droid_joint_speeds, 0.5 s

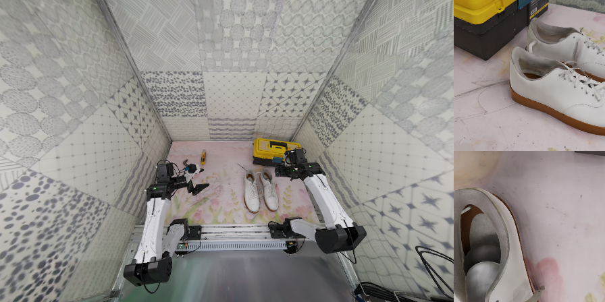R joints 6 69 73 -66 5 8, 280 -292 233, 46 -4 -89, -7 -100 1, 90. L joints 5 51 58 -54 64 46, 206 173 311, 37 -87 -32, -92 -39 0, 90. Camera -101 65 913, 63 -2 -78, -1 -100 1

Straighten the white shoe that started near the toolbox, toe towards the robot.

[-0.20, -0.08, -0.06, 0.07, -0.10, -0.18, 0.00, 0.00, 0.00, 0.00, 0.00, 0.00, 0.00, 0.00]
